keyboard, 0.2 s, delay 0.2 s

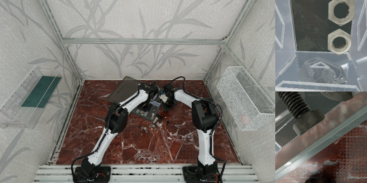R 217 872 541, -7 99 14, 90 0 43, 20. L 38 841 509, -7 99 9, 89 11 -44, 18. Camera 886, 0 77 63, 100 0 0

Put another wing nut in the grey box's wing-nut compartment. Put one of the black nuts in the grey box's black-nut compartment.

R> x13 L> z15
